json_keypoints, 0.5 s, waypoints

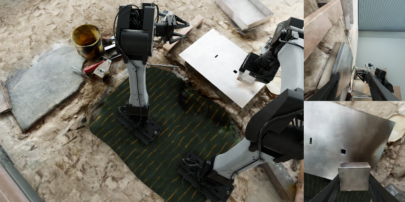R 389 -66 134, 23 8 -97, 15 -99 -4, 60. L 416 264 129, 71 -69 -14, 12 -9 99, 64. Camera -118 0 688, 29 25 -92, 65 -76 0
{"right": {"points": [361.3, -74.6, 250.6, 382.5, -26.2, 135.8, 394.8, -104.9, 132.5]}, "left": {"points": [331.3, 347.3, 145.9, 421.1, 260.7, 170.0, 411.5, 268.1, 87.1]}}

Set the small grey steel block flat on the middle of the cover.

{"right": {"points": [390.8, -3.2, 251.8, 417.0, 25.2, 136.6, 424.4, -12.8, 135.4]}, "left": {"points": [331.4, 347.4, 146.1, 421.3, 260.7, 170.4, 411.6, 268.2, 87.0]}}
